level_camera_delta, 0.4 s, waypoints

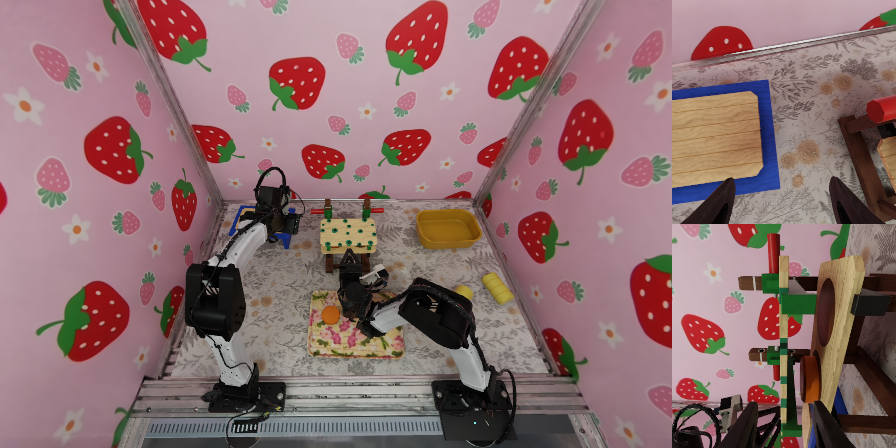R 40 744 484, -2 -3 100, 0 100 3, 42. L -172 721 612, 13 75 65, 98 1 -21, 71. Camera 893, 0 77 64, 100 0 0

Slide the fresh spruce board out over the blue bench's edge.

R500500500 L411524599495491500499
